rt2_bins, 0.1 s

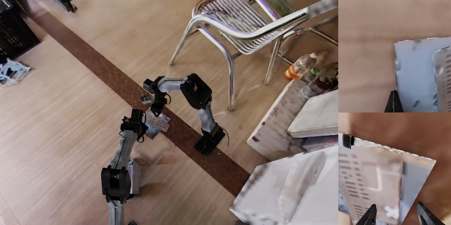R 338 -263 20, -9 23 -97, 32 -92 -25, 58. L 324 -98 14, 15 -19 -97, 1 -98 19, 0. Camera -18 32 971, 29 -32 -90, -74 -67 0

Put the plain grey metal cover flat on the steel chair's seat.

0 128 130 129 128 128 127 97 128 128 128 128 128 128 254
